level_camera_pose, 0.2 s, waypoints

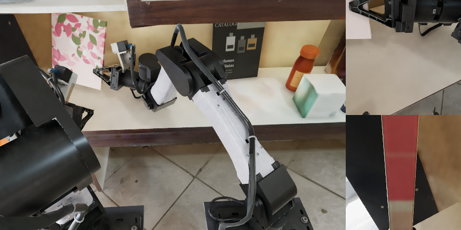R -245 457 633, -96 -12 24, 18 38 91, 11. L -244 439 438, 34 54 77, 92 -2 -39, 52. Camera 550, -1 72 69, 100 1 0
R439614408404488524518538591011 L439610359534554577592498461052

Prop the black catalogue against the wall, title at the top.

R442614410402489516511531594000 L439610360534554577592498461053
